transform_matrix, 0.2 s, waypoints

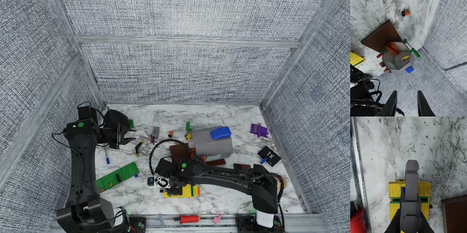R 145 96 87, 5 23 -97, 100 0 5, 21. L 294 252 298, 41 -70 -58, 81 -1 59, 28. Camera -92 98 900, 63 -3 -78, -1 -100 3
right matrix: -0.012 0.999 0.050 0.145 0.974 0.000 0.226 0.096 0.225 0.051 -0.973 0.087; gripper: 0.021
left matrix: 0.419 0.810 0.409 0.294 0.711 -0.012 -0.703 0.252 -0.565 0.586 -0.581 0.298; gripper: 0.028

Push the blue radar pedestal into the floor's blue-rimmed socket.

right matrix: 0.001 0.999 0.039 0.145 0.976 -0.010 0.219 0.095 0.219 0.037 -0.975 0.079; gripper: 0.000
left matrix: 0.416 0.811 0.412 0.294 0.715 -0.012 -0.699 0.252 -0.562 0.585 -0.584 0.298
